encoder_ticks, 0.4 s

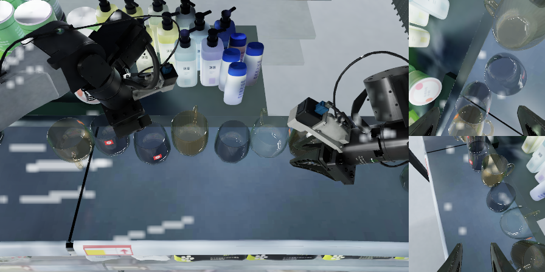R joints 29 71 62 -46 -28 -32, 238 -181 213, 23 66 -72, 94 -33 -1, 34. L joints -39 114 109 -68 -7 28, 363 137 174, 31 -9 -95, -87 -43 -24, 91. Camera -6 -1 709, 49 -2 -87, -1 -100 2
2373,2854,2756,1526,1731,1679,34,1608,3344,3294,1273,1967,2364,91

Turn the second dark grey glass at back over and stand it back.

2373,2854,2756,1526,1731,1679,34,1609,3321,3298,1267,1973,2369,92
